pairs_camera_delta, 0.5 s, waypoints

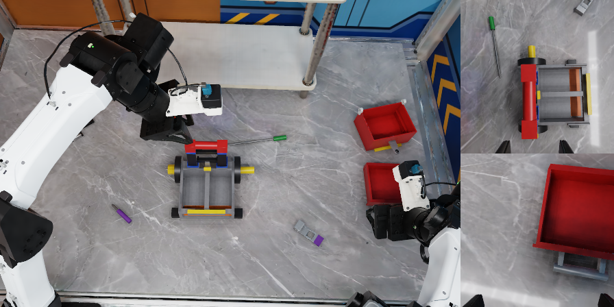R 336 124 850, -15 -6 99, 99 -8 15, 88. L -80 -42 755, 48 40 78, -3 90 -44, 37. Camera 890, 2 -43 -90

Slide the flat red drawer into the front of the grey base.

R: position x=+27 y=+12 z=-1 rotation rx=-0.1 ry=+6.3 rz=+5.0 grip=+1 | L: position x=-1 y=-1 z=+12 rotation rx=+0.0 ry=-1.6 rz=+0.2 grip=+1
